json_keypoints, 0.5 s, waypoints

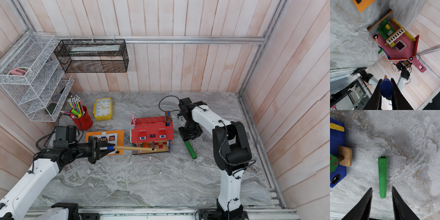R 351 -189 66, 1 0 -100, 36 -93 0, 38. L 247 159 182, 35 -80 -48, 77 -4 63, 19. Camera -124 -62 877, 64 -1 -77, -1 -100 0
{"right": {"points": [349.7, -189.6, 185.6, 340.6, -162.0, 65.6, 361.4, -216.3, 65.6]}, "left": {"points": [204.6, 255.1, 239.8, 261.8, 158.0, 194.1, 231.7, 159.7, 169.4]}}

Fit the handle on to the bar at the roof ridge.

{"right": {"points": [346.6, -191.1, 133.3, 336.9, -164.0, 13.3, 357.7, -218.1, 13.4]}, "left": {"points": [204.9, 255.1, 239.5, 257.4, 158.2, 190.0, 236.5, 159.4, 172.9]}}
